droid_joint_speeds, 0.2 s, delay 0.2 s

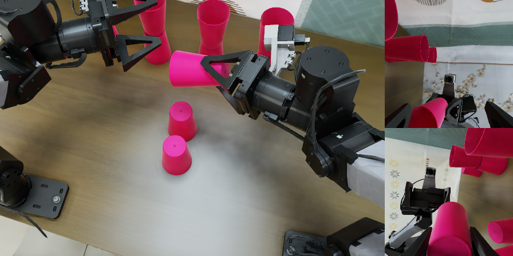R joints 37 63 28 21 -28 71, 226 -31 199, 39 90 -22, 10 -27 -96, 50. L joints -22 67 24 41 41 -91, 276 85 227, 46 -89 -3, 3 -1 100, 91. Camera -96 -68 705, 39 9 -92, 21 -98 -1

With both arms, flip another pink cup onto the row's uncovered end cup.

[0.07, 0.12, -0.04, 0.28, 0.17, 0.20, 0.48, 0.01, 0.02, 0.00, 0.01, 0.01, 0.00, 0.00]
